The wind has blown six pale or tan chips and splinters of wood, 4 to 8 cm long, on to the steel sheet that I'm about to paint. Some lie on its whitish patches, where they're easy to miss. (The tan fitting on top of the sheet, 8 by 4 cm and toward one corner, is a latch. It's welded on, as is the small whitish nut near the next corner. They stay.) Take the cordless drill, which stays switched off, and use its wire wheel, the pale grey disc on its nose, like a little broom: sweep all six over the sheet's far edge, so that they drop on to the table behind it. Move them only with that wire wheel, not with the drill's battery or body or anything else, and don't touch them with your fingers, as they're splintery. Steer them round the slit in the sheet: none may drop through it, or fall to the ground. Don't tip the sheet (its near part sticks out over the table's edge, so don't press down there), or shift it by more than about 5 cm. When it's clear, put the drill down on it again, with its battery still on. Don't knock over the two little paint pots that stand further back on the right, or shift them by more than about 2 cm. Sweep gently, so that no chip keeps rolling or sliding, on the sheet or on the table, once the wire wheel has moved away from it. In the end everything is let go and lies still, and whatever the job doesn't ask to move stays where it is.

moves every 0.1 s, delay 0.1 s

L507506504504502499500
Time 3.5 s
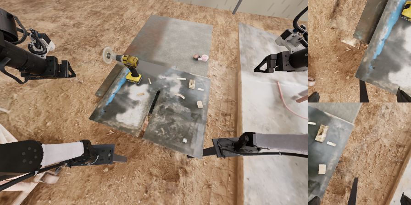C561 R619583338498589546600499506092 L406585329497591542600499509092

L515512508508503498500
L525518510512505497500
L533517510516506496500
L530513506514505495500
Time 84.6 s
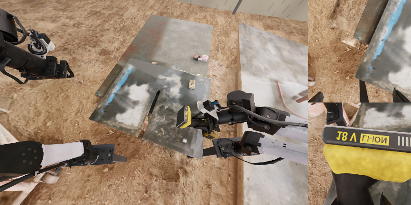C561 R545624294416554500513520597044 L406585329497590543600499509082

R498498504502503501490
R497495504502503501490
R497493505503503501490
R497493505503503501490
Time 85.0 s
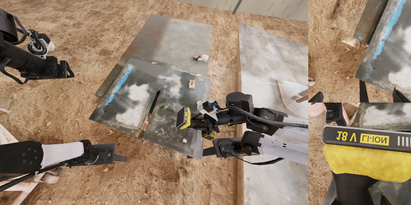C561 R545625293416554500513521597044 L406585329497590543600499509082

R497493504503502501490
R497493504502502501490
R498493504
R498493503
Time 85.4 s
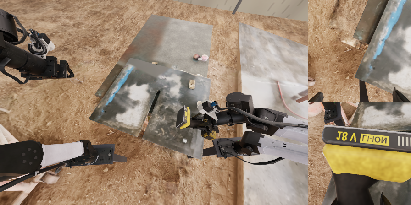C561 R545625294416554502515520597044 L406585329497590543600499509082

R498493502
R498493502
R498493501
R498493501
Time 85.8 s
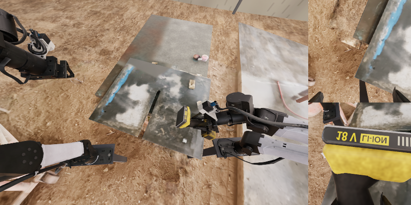C561 R545625294416554503516520597044 L406585329497590543600499509082

R498494501
R498494501
R498494501
R494506503501501501490
R491519504501502500490
R495531507499502497490
R506548507494503491490
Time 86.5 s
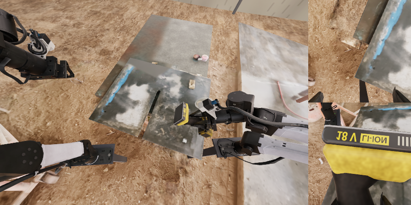C561 R539620297411546506513514598044 L406585329497590543600499509082

R516551511492504490490
R521542515494503492490
R521529517497501496490
R519522514499498499490
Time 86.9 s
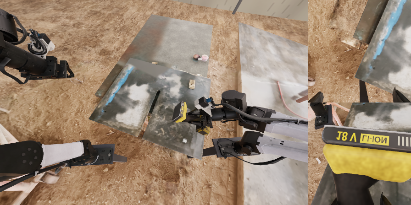C561 R543628304415551509521517596044 L406585329497590543600499509082

R516519511499497500490
R514518510498497501490
R515516513498496503490
R516513517498496504490
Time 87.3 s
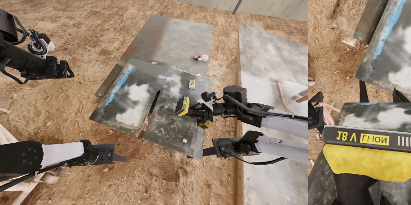C561 R547628312413548513522515596044 L406585329497590543600499509082

R518512521498496504490
R517510522497496505490
R517509522497495506490
R516508521496495507490
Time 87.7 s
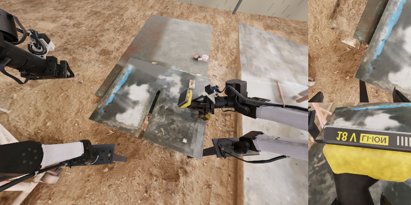C561 R553629324412545517524512596044 L406585329497590543600499509082

R515508520495495507490
R514508519495495508490
R514509518494494507490
R513510517493494506490
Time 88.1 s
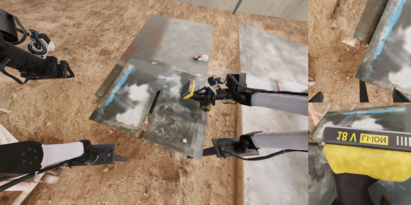C561 R558628338411541519526510596043 L406585329497590543600499509082

R513511512491492505490
R512513506490491505490
R516511502491487506490
R519509500491484508490
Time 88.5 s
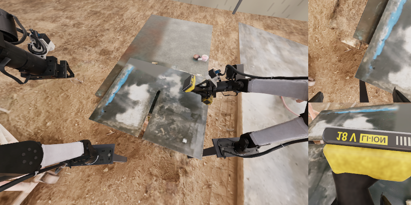C561 R562629348412545514522512597043 L406585329497590543600499509082

R516507509494488509490
R511508518497494510490
R506506515496497510490
R504501512492498511490
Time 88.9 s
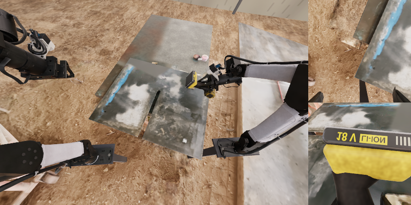C561 R567631359412547509515508599044 L406585329497590543600499509082

R503499512491498512490
R503496511491499512490
R504493508491499512490
R503478502490498512490
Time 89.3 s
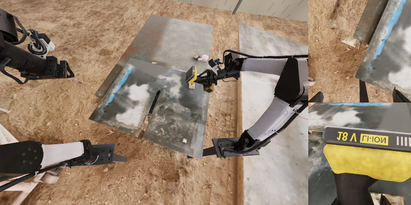C561 R569631368413548509515509598043 L406585329497590543600499509082

R502464501492498513490
R500450502495498513490
R500441503496498514490
R486450500497499513490
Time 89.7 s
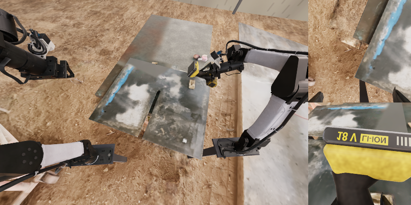C561 R571619373413549508515511598043 L406585329497590543600499509082

R472464496498500512490
R476480488493501511490
R465487474488500510490
R459491468490500509490
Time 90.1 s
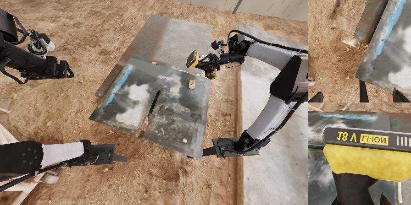C561 R565614380413547515519503598043 L406585329497590543600499509082

R458493467491500507490
R457495464489501505490
R459497466490501504490
R463500470492502502490
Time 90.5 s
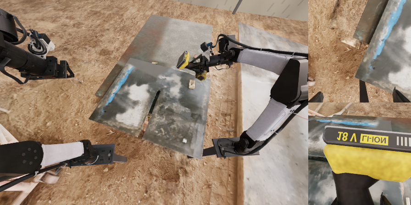C561 R549615378413546519521500598043 L406585329497590543600499509082

R465503472493503500490
R465504475495504499490
R466504477496505498490
R466505480497505497490
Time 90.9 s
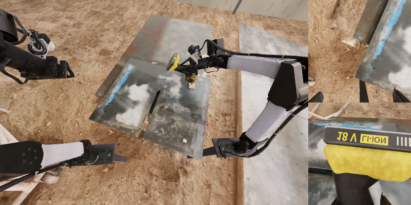C561 R534617376414547522524500597043 L406585329497590543600499509082

R470507482498505497490
R475509486498505496490
R482513490498505496490
R488515494497505495490
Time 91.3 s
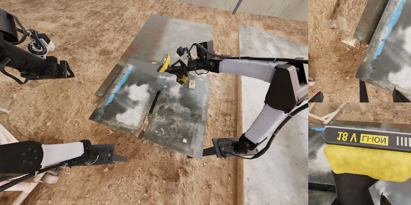C561 R522616372416548524527497596043 L406585329497590543600499509082

R491515498498505496490
R493515500499505496490
R494512501499504497490
R495508501500503498490
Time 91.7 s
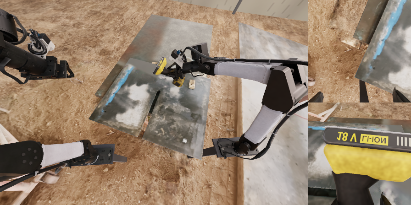C561 R518620371419552527530497595043 L406585329497590543600499509082

R494504501501503498490
R494502502501502498490
R493501502
R495499502
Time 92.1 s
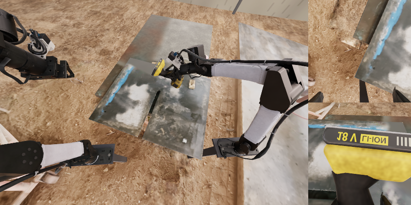C561 R516622371420553528531497595043 L406585329497590543600499509082

R498499502
R501499502
R502499502
R502499502
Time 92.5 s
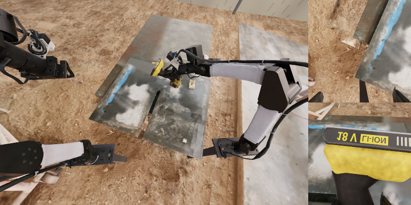C561 R515622371420553528531497595043 L406585329497590543600499509082

R502499502
R502499501
hold
R501498501
hold
